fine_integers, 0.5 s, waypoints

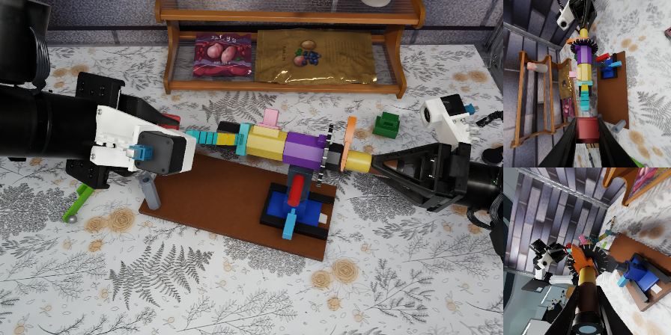R 275 -174 173, 28 96 -2, 31 -11 -94, 24. L 261 93 252, 43 -66 -62, -69 20 -70, 30. Camera -30 4 590, 59 -2 -81, -2 -100 1
27496,-17374,17343,-16161,-389,-4796,2384,26135,9259,25183,-14138,24060,-13588,2980

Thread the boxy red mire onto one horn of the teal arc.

27485,-17374,17345,-16160,-389,-4797,0,26254,9229,25542,-14252,23850,-13803,0
